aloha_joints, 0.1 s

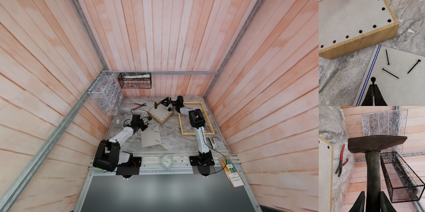R joints 16 142 100 48 -69 -79, 514 16 171, 7 100 4, 10 -4 99, 21. L joints -13 75 36 -10 23 40, 308 163 90, 50 -52 -70, -82 -53 -20, 1. Camera -114 66 878, 63 -2 -77, -2 -100 1
[-0.227, 1.310, 0.633, -0.171, 0.398, 0.690, 0.01, 0.286, 2.472, 1.744, 0.832, -1.205, -1.377, 0.23]

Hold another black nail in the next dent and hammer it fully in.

[-0.241, 1.274, 0.538, 0.204, 0.427, 0.437, 0.00, 0.287, 2.465, 1.736, 0.834, -1.207, -1.382, 0.00]
